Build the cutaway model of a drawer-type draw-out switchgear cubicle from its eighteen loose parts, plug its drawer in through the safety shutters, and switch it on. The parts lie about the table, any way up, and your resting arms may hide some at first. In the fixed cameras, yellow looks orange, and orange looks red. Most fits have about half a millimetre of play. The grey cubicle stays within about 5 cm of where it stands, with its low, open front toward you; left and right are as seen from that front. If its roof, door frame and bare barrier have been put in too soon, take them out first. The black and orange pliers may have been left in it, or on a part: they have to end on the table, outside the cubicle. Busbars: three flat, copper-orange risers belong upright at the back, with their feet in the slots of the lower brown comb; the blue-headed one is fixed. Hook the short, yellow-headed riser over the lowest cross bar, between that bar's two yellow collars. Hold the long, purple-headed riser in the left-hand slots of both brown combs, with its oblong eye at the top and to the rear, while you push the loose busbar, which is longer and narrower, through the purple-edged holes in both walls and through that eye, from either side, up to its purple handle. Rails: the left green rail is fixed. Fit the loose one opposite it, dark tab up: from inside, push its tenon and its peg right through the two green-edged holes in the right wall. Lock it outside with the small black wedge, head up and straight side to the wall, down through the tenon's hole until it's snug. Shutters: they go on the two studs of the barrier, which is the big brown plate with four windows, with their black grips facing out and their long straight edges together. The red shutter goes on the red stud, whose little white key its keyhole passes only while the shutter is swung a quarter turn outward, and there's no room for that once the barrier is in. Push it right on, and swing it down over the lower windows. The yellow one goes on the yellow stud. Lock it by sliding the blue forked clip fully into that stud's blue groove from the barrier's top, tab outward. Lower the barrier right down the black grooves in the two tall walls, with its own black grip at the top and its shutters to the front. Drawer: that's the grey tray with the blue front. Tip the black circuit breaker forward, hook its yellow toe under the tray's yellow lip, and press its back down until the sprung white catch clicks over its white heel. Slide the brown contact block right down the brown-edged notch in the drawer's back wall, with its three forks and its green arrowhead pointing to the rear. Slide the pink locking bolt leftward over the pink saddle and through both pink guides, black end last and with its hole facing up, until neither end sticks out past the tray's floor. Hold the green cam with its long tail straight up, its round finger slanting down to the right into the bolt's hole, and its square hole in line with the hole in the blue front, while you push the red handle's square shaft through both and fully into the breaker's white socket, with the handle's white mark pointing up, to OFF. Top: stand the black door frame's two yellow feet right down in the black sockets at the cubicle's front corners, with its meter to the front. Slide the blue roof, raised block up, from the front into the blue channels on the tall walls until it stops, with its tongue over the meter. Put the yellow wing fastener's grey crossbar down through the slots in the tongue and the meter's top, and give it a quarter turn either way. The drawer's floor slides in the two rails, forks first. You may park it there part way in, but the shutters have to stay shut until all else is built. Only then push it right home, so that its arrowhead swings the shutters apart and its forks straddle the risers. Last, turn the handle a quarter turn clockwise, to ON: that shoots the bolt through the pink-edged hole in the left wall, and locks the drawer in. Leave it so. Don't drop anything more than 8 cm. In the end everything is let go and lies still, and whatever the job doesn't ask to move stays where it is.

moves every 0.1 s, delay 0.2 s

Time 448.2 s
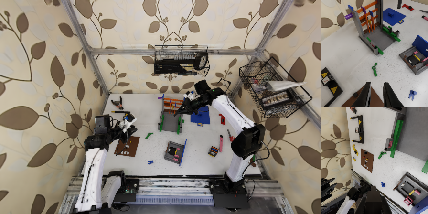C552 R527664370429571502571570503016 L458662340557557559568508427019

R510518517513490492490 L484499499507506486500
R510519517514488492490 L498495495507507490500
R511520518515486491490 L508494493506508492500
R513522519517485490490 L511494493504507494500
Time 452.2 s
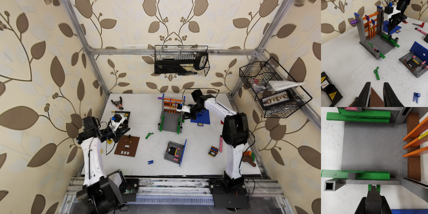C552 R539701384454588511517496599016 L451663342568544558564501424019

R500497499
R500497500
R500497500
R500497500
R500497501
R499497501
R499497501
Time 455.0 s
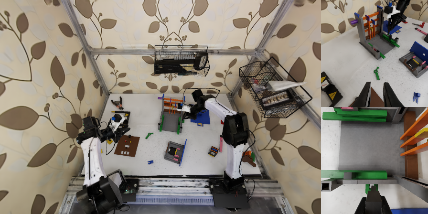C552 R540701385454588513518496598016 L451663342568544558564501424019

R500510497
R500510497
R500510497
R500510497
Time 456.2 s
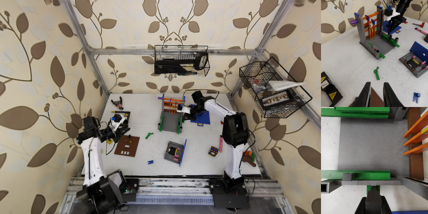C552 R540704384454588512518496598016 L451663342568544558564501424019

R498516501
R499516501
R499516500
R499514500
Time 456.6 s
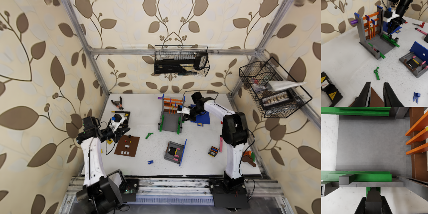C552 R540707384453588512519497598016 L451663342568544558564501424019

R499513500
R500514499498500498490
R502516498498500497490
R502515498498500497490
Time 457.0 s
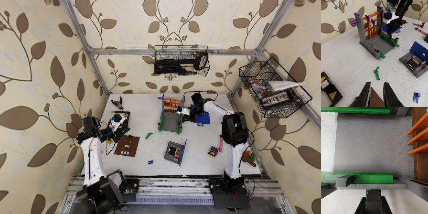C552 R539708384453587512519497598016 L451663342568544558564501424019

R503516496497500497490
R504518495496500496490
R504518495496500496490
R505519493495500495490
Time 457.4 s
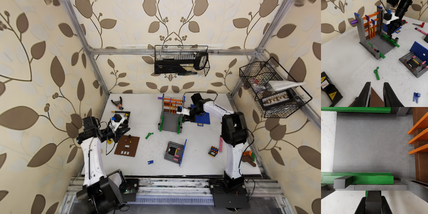C552 R539709384453587512518497598016 L451663342568544558564501424019

R507520492495500494490
R507519492495500494490
R508522491494501493490
R509524489493501493490
R509524489493501493490
R511527488493501492490
R511529486492501491490
R511529486492501491490
R500500500500500500490
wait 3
R500502499500500499514
R500502499500500499511
R500501499500500499509
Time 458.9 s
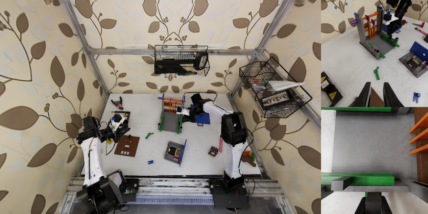C552 R539710384453587511518497598016 L451663342568544558564501424019

hold
hold
hold
hold
hold
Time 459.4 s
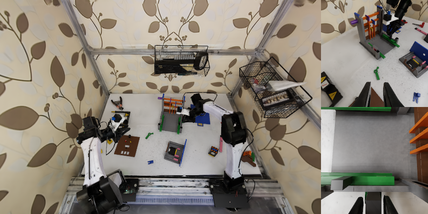C552 R539710384453588511519497598026 L451663342568544558564501424019

R502494501501499500500
R503488502502499500500
R505482502503499501500
R506476503503498501500
R508475502503499501500
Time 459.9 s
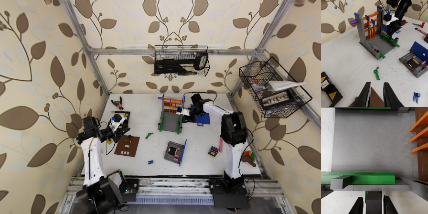C552 R540711384454588511519498598026 L451663342568544558564501424019

R508475501503499501500
R507477498502499501500
R504479498
R502481499503498501500
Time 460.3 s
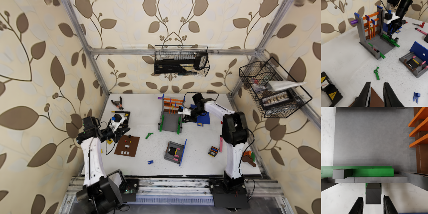C552 R542709384454588510520499598026 L451663342568544558564501424019

R501482501503498501500
R500482502504498502500
R500481502504498502500
R500481503504498502500
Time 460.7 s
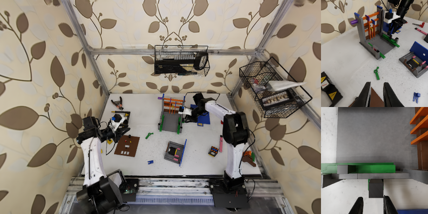C552 R543709383455589509520501598026 L451663342568544558564501424019

R499483503504498502500
R498487503503498502500
R498494501
R498499499
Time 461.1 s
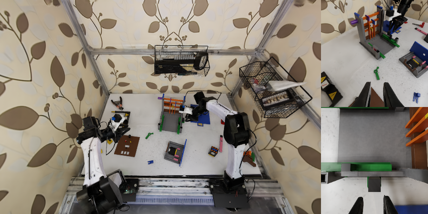C552 R543704384454588512519497598026 L451663342568544558564501424019

R499502499
R499502500
hold
hold
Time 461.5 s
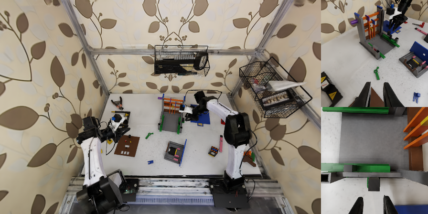C552 R543704383453588511518497598026 L451663342568544558564501424019

R500502500
hold
R500502500
R500502500
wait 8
R500502500500501499474
R500502500500501499474
R500502500500500499490
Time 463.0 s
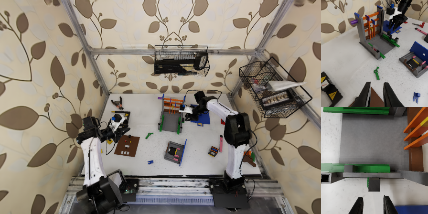C552 R543704383453587511518497598010 L451663342568544558564501424019

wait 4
R501502501
R501501501
hold
hold
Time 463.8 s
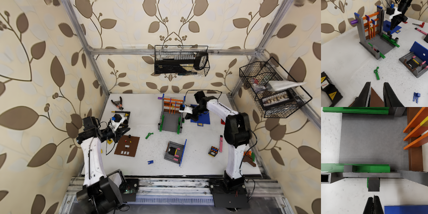C552 R543704383453588512518497598000 L451663342568544558564501424019

hold
R497500500
R494499500
R491498501
R489497500
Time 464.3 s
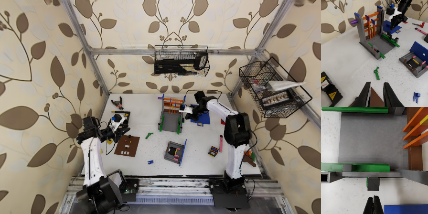C552 R543704384454588512519496598000 L451663342568544558564501424019

R487497499
R487498498
R490499498
R490500497
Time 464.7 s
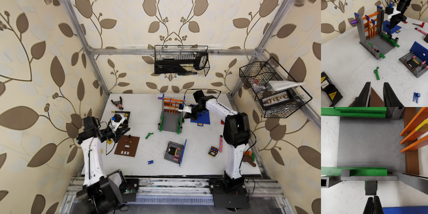C552 R541702385454588513519495598000 L451663342568544558564501424019

R490499497
R491499497
R492499497
R495501496
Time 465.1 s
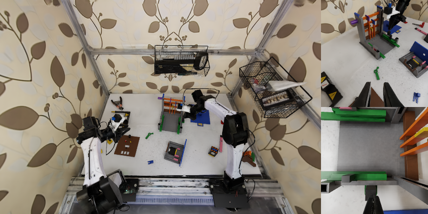C552 R539702385454588513519495598000 L451663342568544558564501424019

R496502496
R496502496
R496502496
R496501496
R498501498
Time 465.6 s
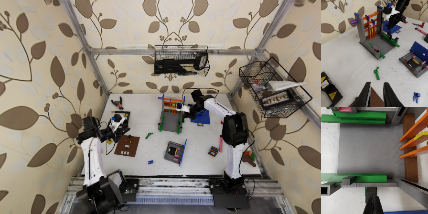C552 R538702385454588513519496598000 L451663342568544558564501424019

hold
hold
hold
hold
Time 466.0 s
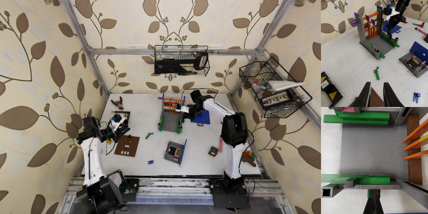C552 R538702384454588511518497598000 L451663342568544558564501424019

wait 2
R501501501
R500502501
R500503501
R500503501
R500503501
R500503501
R500504501
R500504501
R500505501
R501505500
R501506500
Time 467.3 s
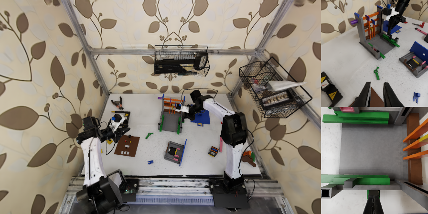C552 R537703384454588511518497598000 L451663342568544558564501424019

R501506500
R501507500
R501507499
R501507499
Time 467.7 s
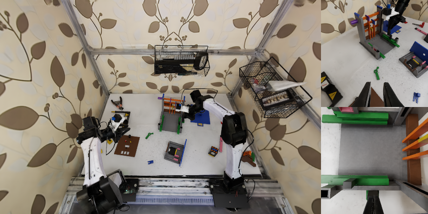C552 R537703385454588512518496598000 L451663342568544558564501424019

R501507499
R501508498
R501507498
R501505499
R501505499
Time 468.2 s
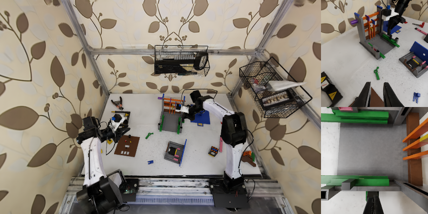C552 R537704385454588512518496598000 L451663342568544558564501424019

R501505499
R501504498
R502504498
R502504498
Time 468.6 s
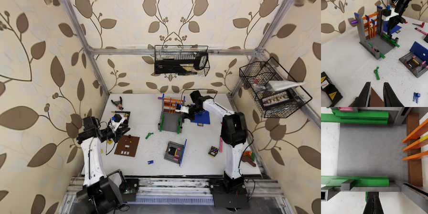C552 R537704385453588512518496598000 L451663342568544558564501424019

R502504498
R502504498
R501499498
R500493499500500500500
R502486499
R504478499
R508469494501498499500
R511461491502497499500
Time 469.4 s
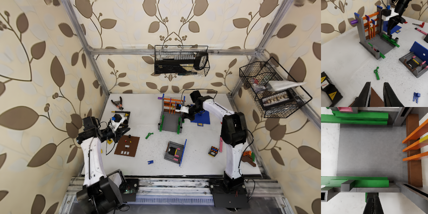C552 R537703384453588511518497598000 L451663342568544558564501424019

R509458478503492498514
R508453469505488497506
R505449462507485497500
R505459470507488498500
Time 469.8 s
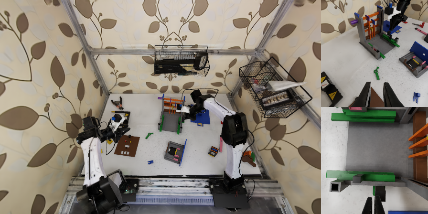C552 R539699380455589507514499599008 L451663342568544558564501424019

R503468463505487497505
R502473459503485496505
R503472452503483495500
R502472463504486497500
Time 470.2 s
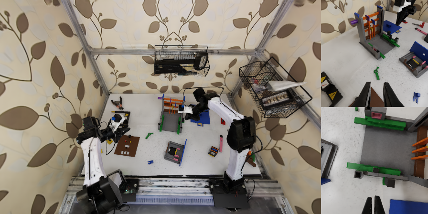C552 R540691371456590505503495600004 L451663342568544558564501424019

R505471461505486497500
R507473459504485496500
R509473451504482495500
R506476461504485497500
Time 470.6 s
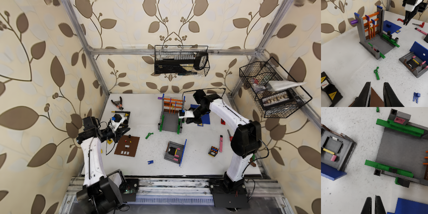C552 R541686361459591502490493599004 L451663342568544558564501424019

R509477460503485497505
R511479458503484497505
R512478451503482496500
R510479459503486497500
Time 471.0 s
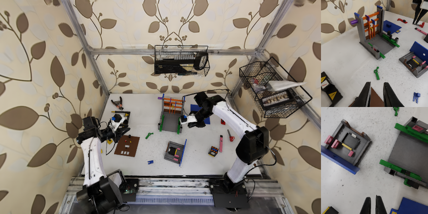C552 R542682350461592498476492597008 L451663342568544558564501424019

R511479459503485497500
R514482457502484497500
R517483449502482496500
R514484459502486497500
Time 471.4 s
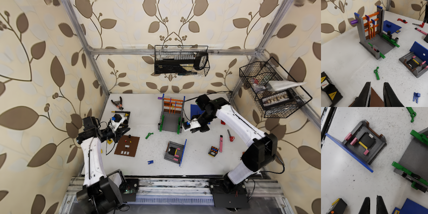C552 R545678340464593495463491593008 L451663342568544558564501424019

R515485458502484497506
R515488456501482497506
R516491455501481496500
R507497461501478496500
